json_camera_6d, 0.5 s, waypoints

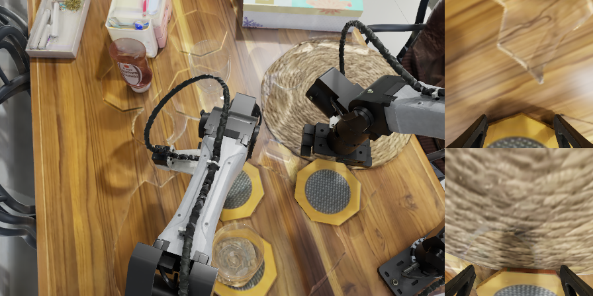R 222 19 748, -5 36 93, 98 18 -2, 93. L -47 68 732, -35 35 87, 16 -89 42, 72. Camera 714, 0 -40 -92
{"right": {"position": [0.222, 0.019, 0.748], "rotation": [0.176, -0.917, 0.358, 0.983, 0.182, -0.019], "gripper": 0.093}, "left": {"position": [-0.047, 0.068, 0.732], "rotation": [-0.922, -0.291, -0.254, 0.164, -0.890, 0.424], "gripper": 0.072}}

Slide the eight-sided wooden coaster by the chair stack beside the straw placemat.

{"right": {"position": [0.237, 0.036, 0.741], "rotation": [0.196, -0.896, 0.398, 0.981, 0.175, -0.089], "gripper": 0.093}, "left": {"position": [-0.060, 0.056, 0.731], "rotation": [-0.923, -0.286, -0.257, 0.172, -0.904, 0.391], "gripper": 0.071}}
